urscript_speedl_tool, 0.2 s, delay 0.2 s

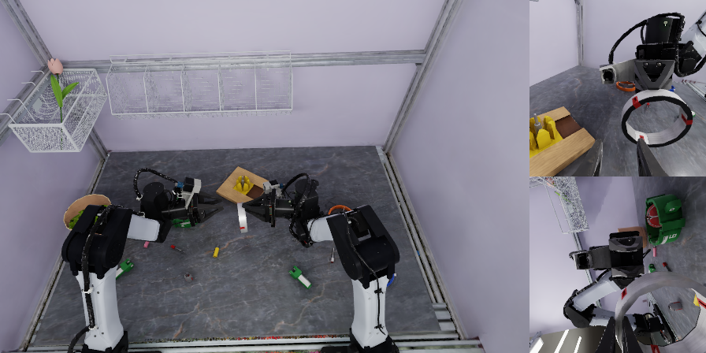R -60 740 485, -99 5 10, 3 98 -22, 7. L -144 767 513, 98 2 17, 17 -13 -98, 32. Camera 888, 0 78 63, 100 1 0

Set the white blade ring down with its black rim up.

speedl(in_tool([-0.002, 0.001, 0.001, 0.00, 0.02, 0.03]), a=5) # right
rq_move(255) # right
speedl(in_tool([0.000, 0.000, 0.000, 0.00, 0.00, 0.00]), a=5) # left
rq_move(165) # left
